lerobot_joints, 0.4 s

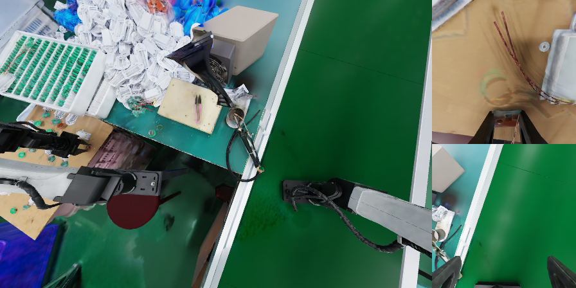R joints -12 78 98 -84 -7 -10, 276 -350 306, 44 3 -90, 0 -100 -3, 94. L joints 70 134 68 -22 -1 -5, 126 654 -125, 0 3 -100, 97 -26 -1, 27. Camera 74 4 442, 17 3 -99, 5 -100 -2
{"right_j1.pos": -12.4, "right_j2.pos": 77.8, "right_j3.pos": 97.6, "right_j4.pos": -84.3, "right_j5.pos": -6.7, "right_j6.pos": -10.2, "right_grip.pos": 100, "left_j1.pos": 69.8, "left_j2.pos": 134.2, "left_j3.pos": 68.2, "left_j4.pos": -22.2, "left_j5.pos": -0.7, "left_j6.pos": -5.5, "left_grip.pos": 29}

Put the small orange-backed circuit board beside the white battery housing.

{"right_j1.pos": -12.4, "right_j2.pos": 77.8, "right_j3.pos": 97.6, "right_j4.pos": -84.3, "right_j5.pos": -6.7, "right_j6.pos": -10.2, "right_grip.pos": 100, "left_j1.pos": 69.9, "left_j2.pos": 134.5, "left_j3.pos": 68.2, "left_j4.pos": -21.6, "left_j5.pos": -0.4, "left_j6.pos": -5.0, "left_grip.pos": 0}
